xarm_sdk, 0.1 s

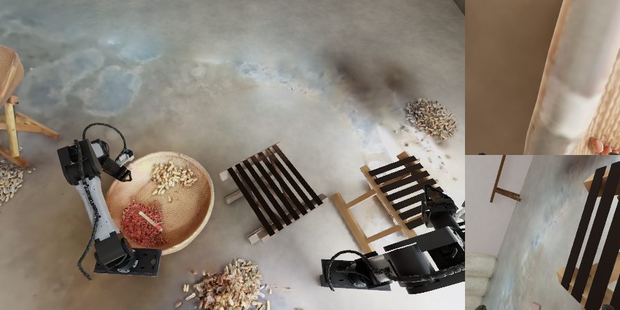R 232 -587 452, 97 1 -23, -21 -40 -89, 71. L 404 584 89, 5 -16 -99, -44 -89 12, 75. Camera -98 31 1202, 51 2 -86, 5 -100 1
right.set_servo_cartesian([232.4, -587.1, 452.3, -104.7, -22.8, -83.8])
right.set_gripper_position(647)
left.set_servo_cartesian([404.0, 584.1, 89.2, 173.1, -6.6, -25.2])
left.set_gripper_position(681)

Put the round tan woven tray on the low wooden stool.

right.set_servo_cartesian([241.6, -539.4, 433.8, -111.4, -14.1, -78.5])
right.set_gripper_position(637)
left.set_gripper_position(682)
